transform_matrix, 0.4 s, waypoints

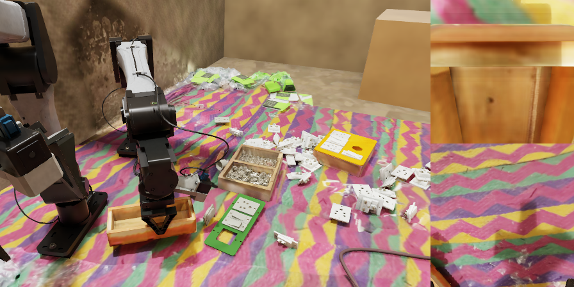R 179 -476 302, 49 -7 -87, -39 -91 -15, 92. L 203 -201 59, -2 2 -100, 37 -93 -3, 76. Camera 404 -706 542, -13 86 -49, 99 15 0
right matrix: 0.781 -0.391 0.487 0.179 -0.413 -0.908 -0.067 -0.476 0.468 -0.148 -0.871 0.302; gripper: 0.092
left matrix: 0.928 0.372 -0.023 0.203 0.373 -0.928 0.024 -0.201 -0.013 -0.031 -0.999 0.059; gripper: 0.076

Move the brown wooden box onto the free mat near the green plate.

right matrix: 0.785 -0.383 0.488 0.179 -0.404 -0.912 -0.065 -0.476 0.470 -0.146 -0.871 0.302
left matrix: 0.911 0.412 0.000 0.202 0.412 -0.911 0.004 -0.221 0.002 -0.003 -1.000 0.047; gripper: 0.055
